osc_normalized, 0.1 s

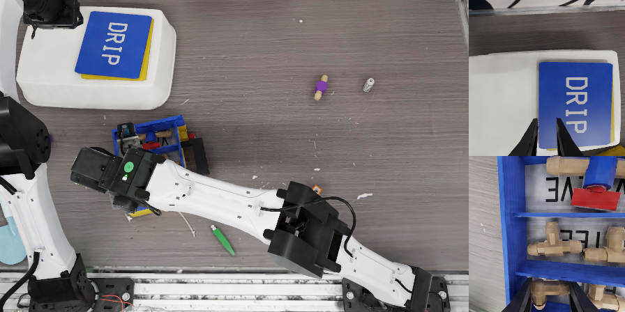R 203 192 70, 25 20 -95, 25 -96 -14, 37. L 535 333 158, 39 -12 -91, -9 -99 9, 22. Camera -8 -7 851, 33 1 -94, 0 -100 -2

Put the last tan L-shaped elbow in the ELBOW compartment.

[0.000, 0.000, 0.000, 0.000, 0.000, 0.000, -0.11, 0.021, 0.000, -0.055, -0.002, -0.019, -0.008, 0.14]
